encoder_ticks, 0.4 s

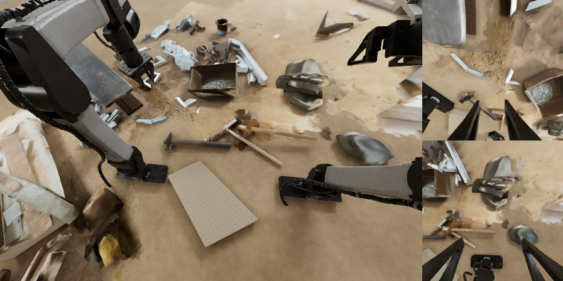R joints -12 77 97 -84 -7 -11, 272 -350 310, 45 3 -89, 1 -100 -2, 93. L joints 1 99 91 -81 2 -58, 316 308 171, 1 -3 -100, 86 -52 2, 39. Camera -88 -4 575, 40 9 -91, 11 -99 -6
1910,2922,3152,1090,1970,1919,93,2056,3177,3081,1127,2066,1383,39

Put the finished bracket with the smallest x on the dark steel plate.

1910,2922,3152,1090,1970,1919,93,2003,3254,3027,1260,2137,1418,40
